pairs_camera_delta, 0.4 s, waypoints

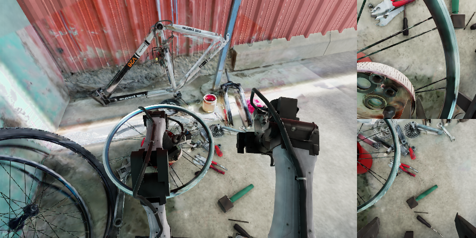R 255 93 590, 4 24 97, 100 3 -5, 92. L -16 177 782, 38 71 59, 40 46 -80, 5. Camera 924, -3 -68 -73

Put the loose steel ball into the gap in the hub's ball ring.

R: position x=+0 y=+0 z=+0 | L: position x=-3 y=+3 z=+1 rotation rx=-0.7 ry=-1.8 rz=+0.3 grip=-5
